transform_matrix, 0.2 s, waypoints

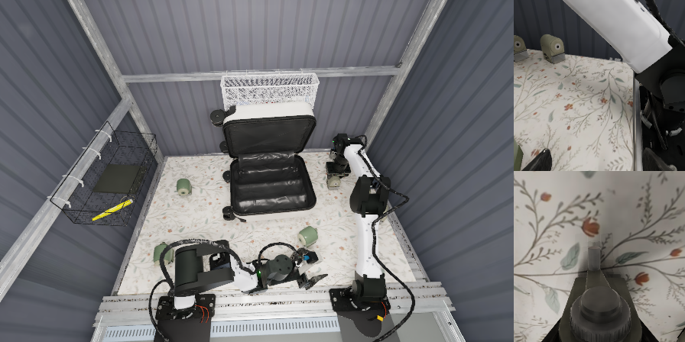R 512 -341 55, 12 -4 -99, -5 -100 3, 49. L 92 -163 105, 21 -96 -21, -98 -22 3, 70. Camera -124 49 873, 65 -1 -76, -4 -100 -2
right matrix: 0.992 -0.046 0.118 0.512 -0.042 -0.998 -0.040 -0.341 0.120 0.035 -0.992 0.055; gripper: 0.049
left matrix: 0.079 -0.975 0.206 0.092 -0.200 -0.218 -0.955 -0.163 0.977 0.034 -0.213 0.105; gripper: 0.070

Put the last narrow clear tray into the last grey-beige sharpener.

right matrix: 0.988 -0.036 0.153 0.521 -0.036 -0.999 -0.005 -0.334 0.153 0.000 -0.988 0.055; gripper: 0.038
left matrix: 0.079 -0.975 0.206 0.092 -0.200 -0.218 -0.955 -0.163 0.977 0.034 -0.213 0.104; gripper: 0.071
